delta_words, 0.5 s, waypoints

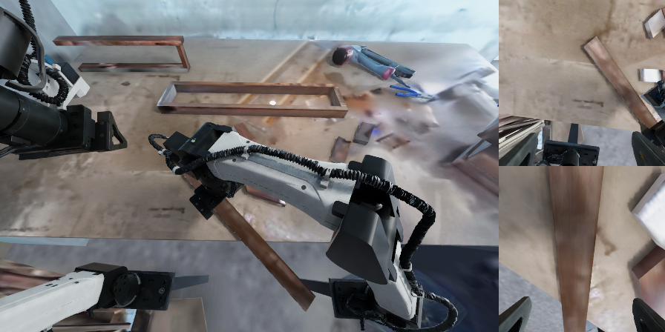R -78 477 179, -2 100 3, 70 -1 71, 94. L -297 273 210, -3 93 36, 99 -1 12, 90. Camera 560, -1 86 51, 100 1 0

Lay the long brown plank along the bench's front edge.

R down 34 near 6 tipnear 2 ccw 1 tipright 2 L left 36 up 20 away 25 tipaway 6 cw 7 tipleft 2 open 1
